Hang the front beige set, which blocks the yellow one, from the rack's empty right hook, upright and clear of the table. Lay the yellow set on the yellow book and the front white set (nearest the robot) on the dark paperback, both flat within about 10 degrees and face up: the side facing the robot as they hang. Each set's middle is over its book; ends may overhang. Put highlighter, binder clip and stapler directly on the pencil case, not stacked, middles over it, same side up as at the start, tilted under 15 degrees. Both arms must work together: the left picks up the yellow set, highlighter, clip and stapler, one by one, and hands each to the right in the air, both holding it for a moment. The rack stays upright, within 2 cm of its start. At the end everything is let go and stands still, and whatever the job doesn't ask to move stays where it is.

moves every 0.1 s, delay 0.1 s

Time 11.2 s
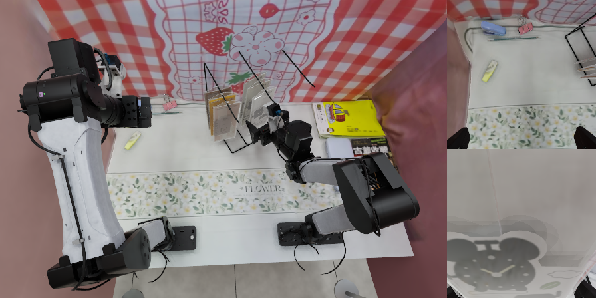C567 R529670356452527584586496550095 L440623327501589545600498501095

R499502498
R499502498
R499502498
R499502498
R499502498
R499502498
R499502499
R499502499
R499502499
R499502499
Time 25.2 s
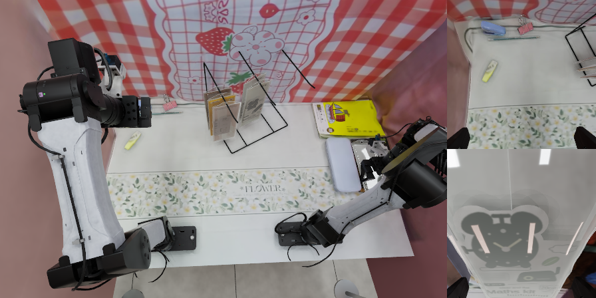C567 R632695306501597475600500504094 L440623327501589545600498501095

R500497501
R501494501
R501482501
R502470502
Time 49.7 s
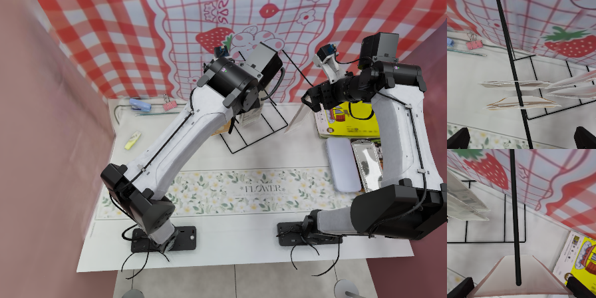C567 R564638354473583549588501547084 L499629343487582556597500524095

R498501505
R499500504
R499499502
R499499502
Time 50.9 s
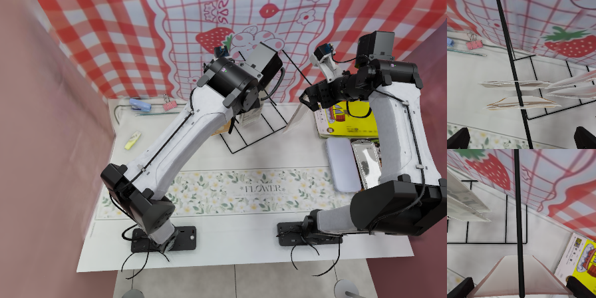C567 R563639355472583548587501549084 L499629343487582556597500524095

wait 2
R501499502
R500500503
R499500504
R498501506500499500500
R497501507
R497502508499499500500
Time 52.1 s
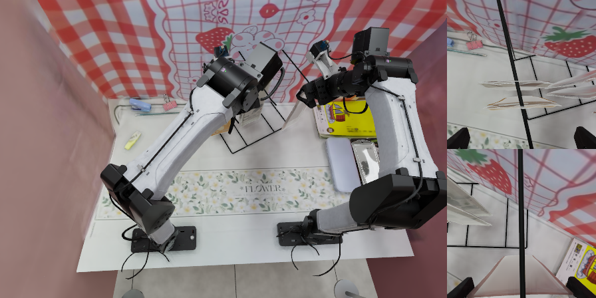C567 R562639358471583548586501551084 L499629343487581556597499524095

R501501501
R501501501
R501501501
R501501501
R501501501
R501502501
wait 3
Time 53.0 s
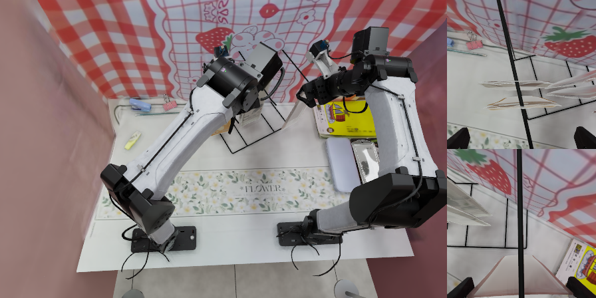C567 R562639359471583548586501550084 L499629343487581556597499524095

hold
R500501501
R499501502499499500500
R497502506
R495502507499498500500
R494502505
R495501505
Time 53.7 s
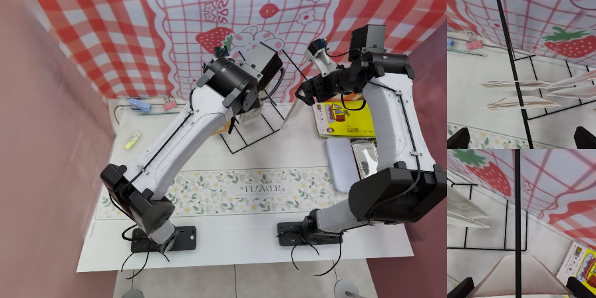C567 R561639361471583547586501551084 L499629343487581556597499524095

R496500505500498500500
R496500506
R496501505
R496501504
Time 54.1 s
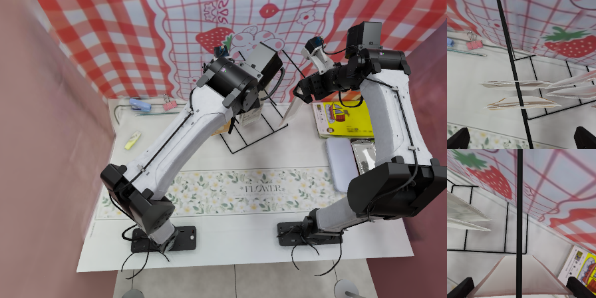C567 R560640363470583547585501553084 L499629343487581556597499524095

R497500503
R499499502
hold
hold
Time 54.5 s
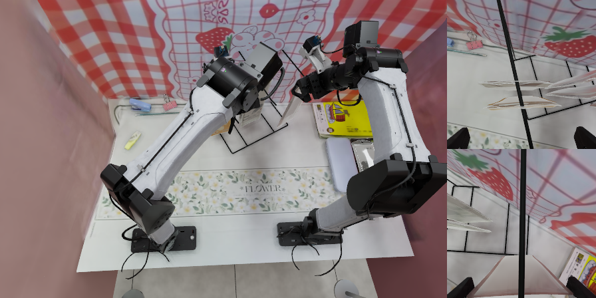C567 R559640363470583546585501553084 L499629343487581556597500524095

hold
R500499500500500500514 L500502501499499500500
R500500500500500500512 L499505503
R500500500500500500508 L498512508499497501500
L498518512499497502500
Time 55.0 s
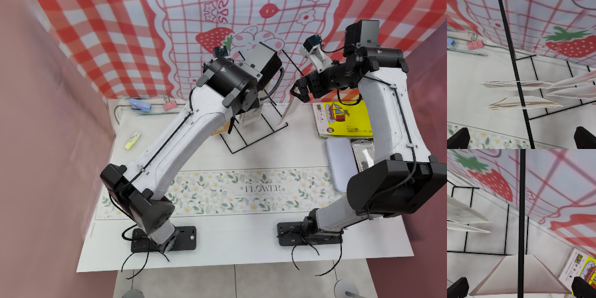C567 R559639364470583547585501553094 L498629343486582556597500524095

R501497497 L499522515499496502500
R503493494 L501523518500496502500
R503494494 L503519517500497501500
R504493490 L504516514
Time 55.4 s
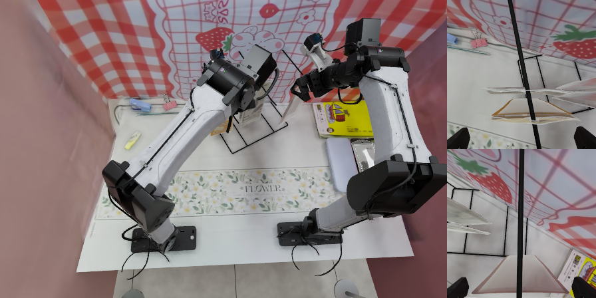C567 R559638364470582548585500553094 L496633345483582554596502527095

R504493487497499501500 L505512512501498501500
R504491486497499501500 L505511510
R505491486497499501500 L504511509
R503493485497499501500 L504512509
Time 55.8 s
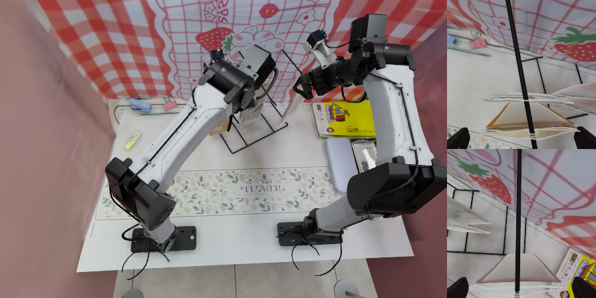C567 R560635363470582548585499553094 L496635346482582554596502528095

R501496487497498501500 L504512508
R501496487497498501500 L503511508
R502494487498498501500 L503510508
R502493487 L503510507
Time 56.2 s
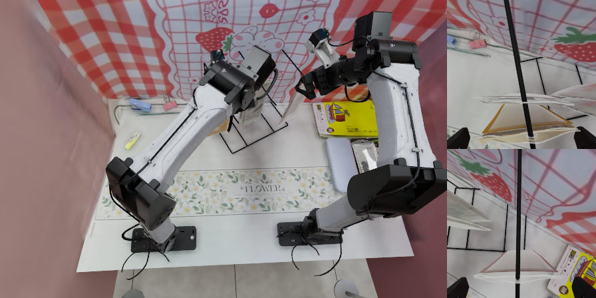C567 R561633362471583548585499553094 L496635347482582555596502528095

R501496488498499502500 L503509507
R499497489498498502500 L503509507
R499498490498498502500 L503509507
R499497491 L503509507
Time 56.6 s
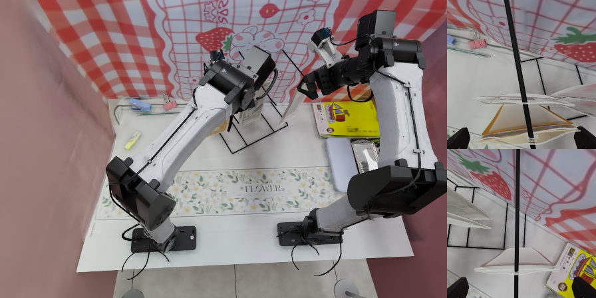C567 R561632361471583547585500553094 L496635347482582555596502528095

R499498491 L503509507
R499499492 L503509507
R498499492 L503509507
R499499492 L503508506
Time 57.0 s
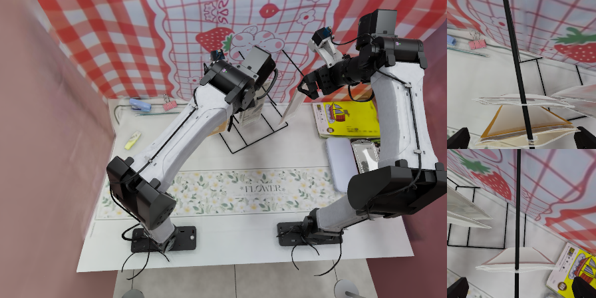C567 R561632361471583547585499553094 L497636347482582554596502528095

R499499492 L502505504
R498500492 L501501502
R498500492
R499500492
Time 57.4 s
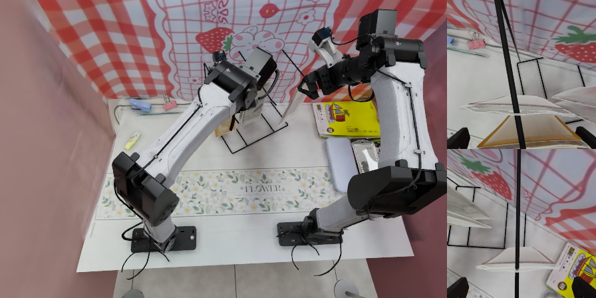C567 R561632361471583547585500553094 L497638348481582554596503529095

R499500492
R498500492
R498500492
R498500492
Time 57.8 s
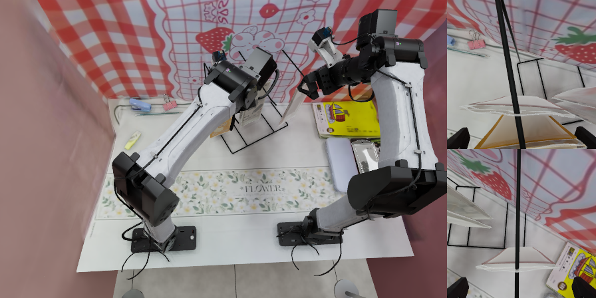C567 R561632361471583547585500553094 L497638348481582554596503529095

R498500492 L500500500500499500495
R498500492 L500500500500499500495
R499500493 L500500500500500500494
R499499494 L500500500499500500494
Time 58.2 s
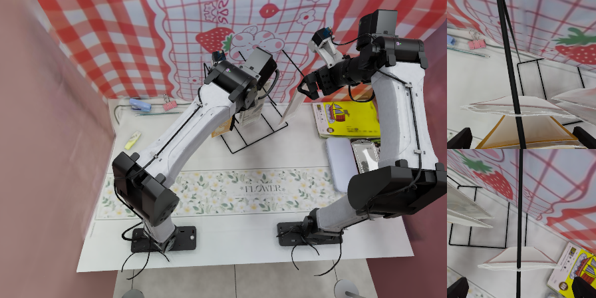C567 R561632360470583546584501554094 L497638348481582554595503530090

R499499495 L500500500499500500494
R499499496 L500499500499500500494
R499499497 L500499499499500500494
R500498497 L500499499499500500495
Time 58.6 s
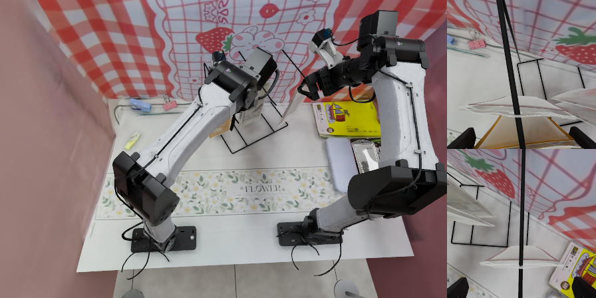C567 R561632360469584545584502554094 L497638349480582554595503530084

R500499497 L500499499500500500495
R500499497 L500499499499500500507
R500499497
R500498497
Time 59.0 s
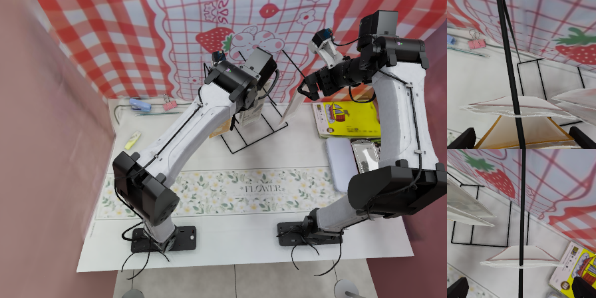C567 R561632360469584545584502554094 L497638349480582554595503530084

R500498497
R500499497
R500499497
R500499497
R500498497
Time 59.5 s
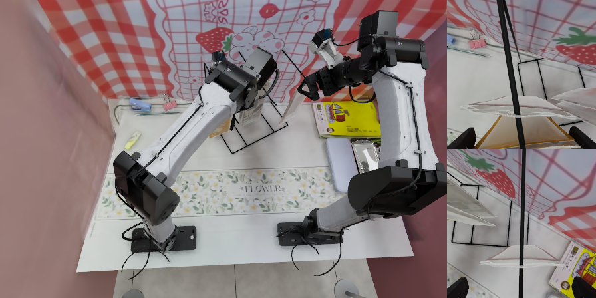C567 R561632360469584545584502554094 L497638348480582554595503530084

R500499498
R500499498
R500499498
R499499498
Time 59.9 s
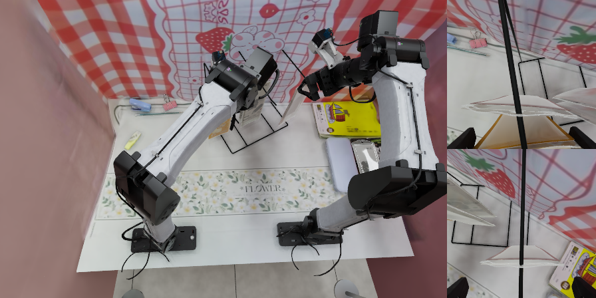C567 R561632359469584545584502554094 L497638348480582553595504530084

R499499498
R500499498 L502499499501501499505
R500499498 L503500497
R500499498 L505501492500503500500
R499499498 L507502488500504501500
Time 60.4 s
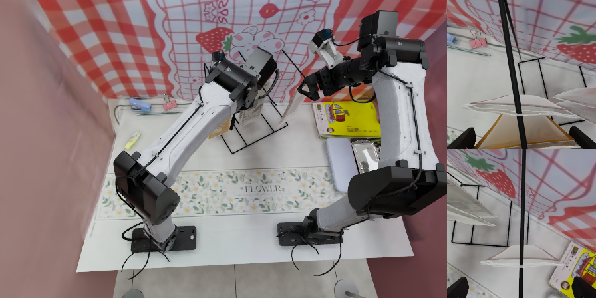C567 R561632359469584545584502554094 L497638348480582553595504530084

R500499498 L508503483499505501500
R500499498 L510504478499506501500
R500499498 L510505475498507501500
R499499498 L509505475498507501500
R500499498 L509504475498507501500
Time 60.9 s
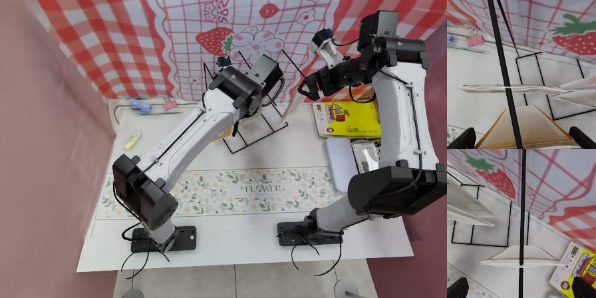C567 R561632359469584545584502554094 L500639344481582554597505526084

R500499498 L509505475498507501500
R500500498 L509504474498508501500
L508504474498507501500
R499502493500502500500 L508503474498508500500
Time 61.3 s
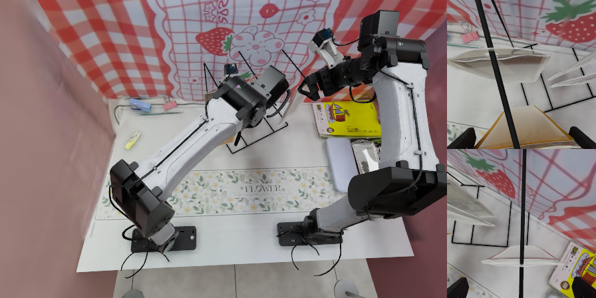C567 R561631359469583546584502554094 L503640339484582554598507519084

R499503488500504501500 L508501475498508500500
R498507475500509502500 L507499475499508500500
R498508469502514503500 L508497477500507499500
R499506476502513502500 L505496481500506499500
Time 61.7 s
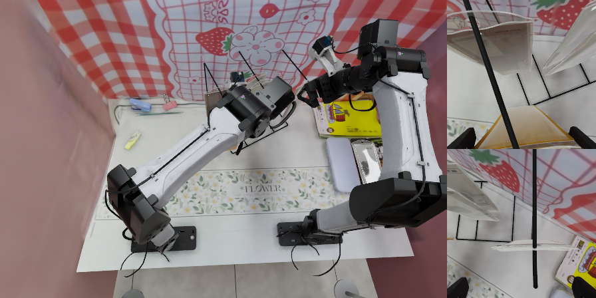C567 R561634353469584545586504551094 L506640333487583554599507513084

R501505478503516501500 L504496482501505499500
R500508479504517501500 L504496483501505499500
R499515472502518502500 L504496482501506499500
R498512470503519501500 L505497480500507499500
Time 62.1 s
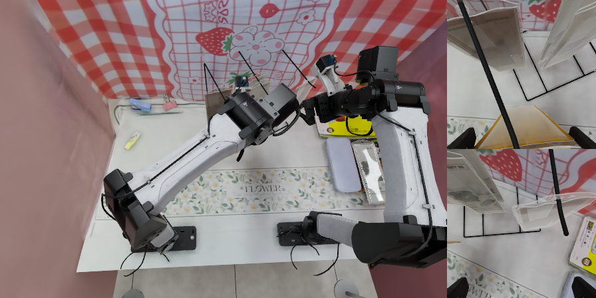C567 R559637341473583549591507540094 L508639330490583555599507508084

R498509472505520501500 L506497478500507499500
R497511471504520500500 L507498477500508499500
R497513471505520500500 L507496477499508497500
R496513472506520499500 L506495479498507494500
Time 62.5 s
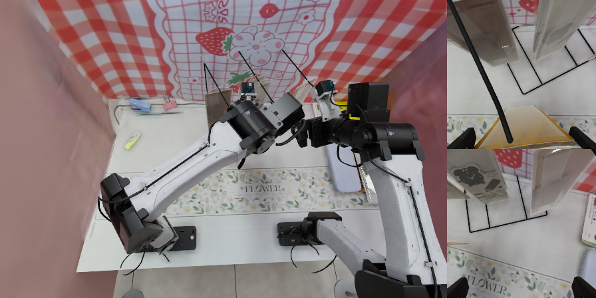C567 R556640327478581555596507527094 L511639325494583555600506502084

R498512478506518499500 L505494482498506493500
R497510482508517499500 L505491486495505488500
R497510485509517498500 L506489489493504483500
R494511487510515497500 L507487493491503479500
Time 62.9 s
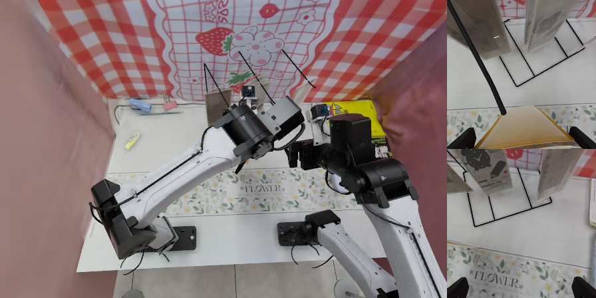C567 R551645315482578560598506520094 L512638321502585552600499498084

R495508490512515497500 L507484496491502477500
R498506495513515497500 L508485496493503480500
R498506498514515497500 L510487495496504483500
R498505499516514497500 L510488495499504488500
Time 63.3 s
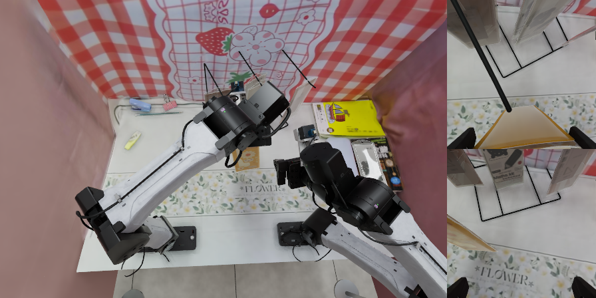C567 R545649308483573566598503521094 L512636321516589543598482501084

R496503499517513497500 L508490496501504492500
R493503499520511497500 L506492497501503494500
R490503500522510497500 L504492498502502495500
R483505501525508496500 L504492499503502496500
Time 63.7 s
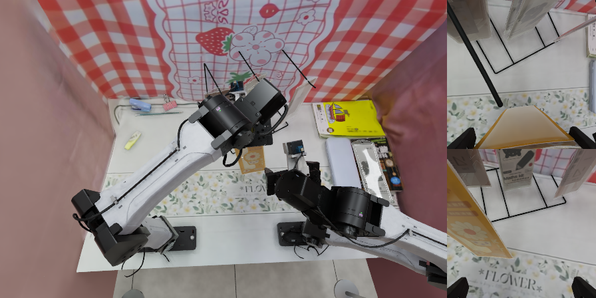C567 R538652303484566574597498523094 L513635320521589541597476501084

R479504502528507496500 L503492499503502496500
R474500503530506497500 L503491499503502496500
R471496504531506499500 L503492499503502496500
R479490506525506503500 L503492499503502496500
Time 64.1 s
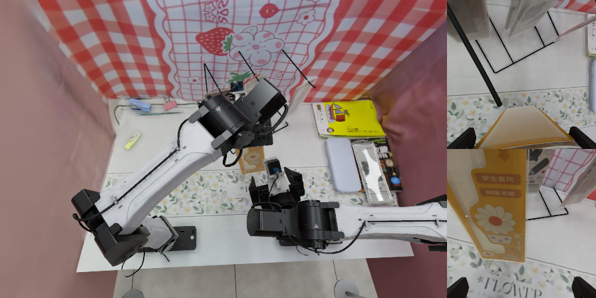C567 R530659300489553584596483523094 L513635320521589541597476501084

R481487505521507504500 L503492499503502496500
R482484504518509504500 L503492499503502496500
R484484503515507502500 L503492499503502496500
R488483506511509499500 L502493499503502497500
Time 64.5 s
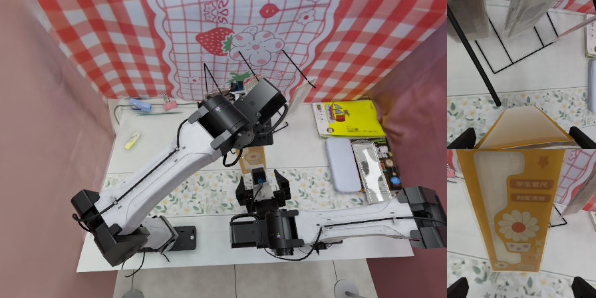C567 R523660300495542591597479515094 L514634320522588541597475500084

R496481509508512497500 L502496499
R497481514506511496500
R501488515506508495500 L501503499
R506492514505504495500 L501503500
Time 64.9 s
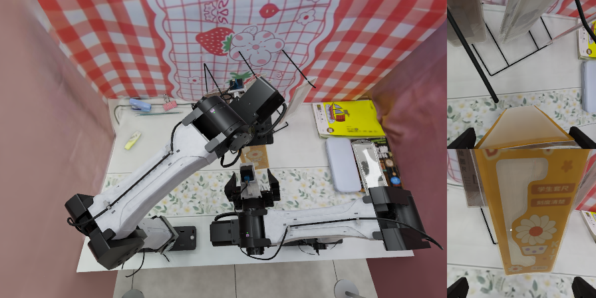C567 R519658302506540591598478503094 L514632320525587543596473499084

R504493512504502494500 L501503500
R501493510504501495500 L501503499
R500494510504500496500 L501503499
R498495510505499498500 L501503499
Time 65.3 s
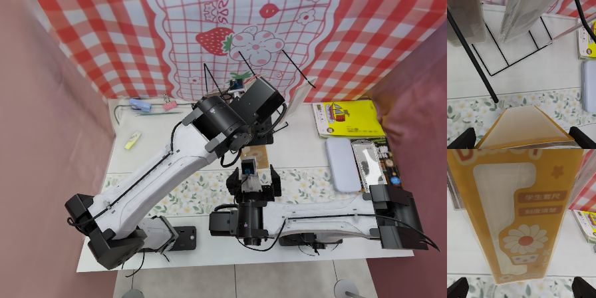C567 R521658305511540591597475499094 L514632320525587543596473499084

R498495510505498498500 L501503499
R499495507505498498500 L501503499
R500495505505498497500 L501503500
R500495503505499497500 L500502500
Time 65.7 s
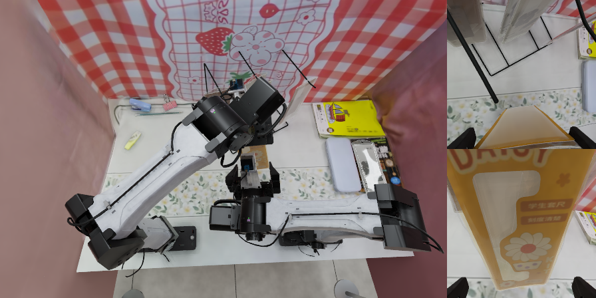C567 R520658307511541591597476499094 L514632320525587543596473499084

R502495503505499497500
R502495503505500497500
R502495503505500497500
R502495503505500497500
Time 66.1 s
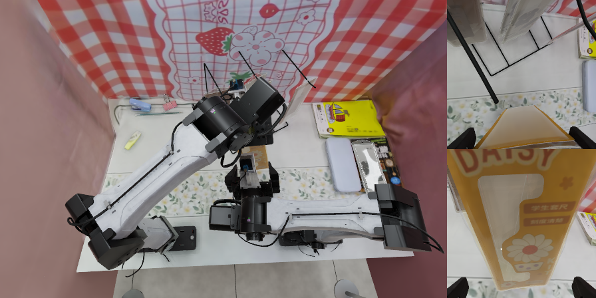C567 R520658307510541591597476500094 L514633320525587543596473498084

R502495503505500497500
R502495503505500497500
R502495503505500497500
R502495503505500497500
R502495503505500497500
R502496503505500497500
R502496503505500497500
R502497502504500497500
R502498502503500497500
R502499501503500498500
